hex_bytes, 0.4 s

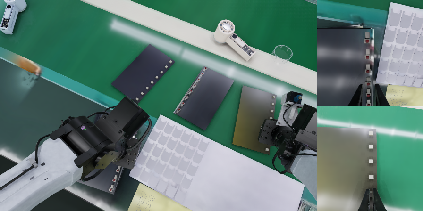R 331 682 210, 14 82 56, 96 2 -27, 7. L -87 610 126, 9 98 17, 95 -3 -31, 21. Camera 699, 0 93 37, 100 0 0

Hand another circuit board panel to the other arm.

7FB7FA7FD7FF806801FFF8038037F8800800800C62
